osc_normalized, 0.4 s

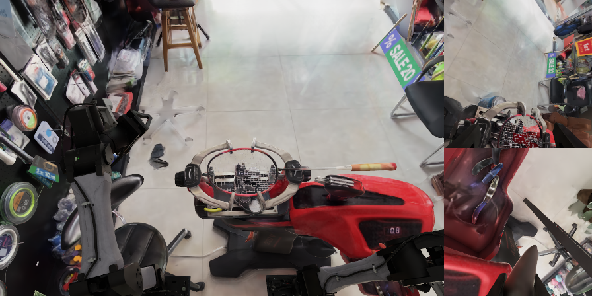R 23 -571 938, -12 19 -97, -64 74 22, 23. L 375 239 1321, 80 -33 -51, 18 -68 71, 69. Camera -90 4 1902, 55 1 -83, -1 -100 -2

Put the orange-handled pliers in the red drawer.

[-0.125, -0.162, -0.173, -0.124, 0.032, -0.296, 1.00, 0.000, 0.000, 0.000, 0.000, 0.000, 0.000, -0.51]
